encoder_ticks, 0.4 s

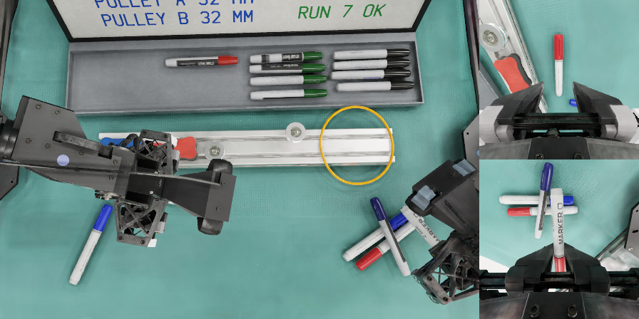R joints 40 -13 49 2 55 94, -151 -294 86, 0 -2 -100, 58 -81 2, 12. L joints -11 7 27 1 55 -1, -63 126 78, 0 -2 -100, -98 18 -1, 45. Camera -130 1 681, 20 0 -98, 0 -100 -1
2503,1898,2601,2065,2678,3112,12,1920,2129,2352,2056,2671,2035,45

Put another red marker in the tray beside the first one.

2503,1898,2601,2065,2678,3112,0,1921,2144,2361,2052,2664,2035,46
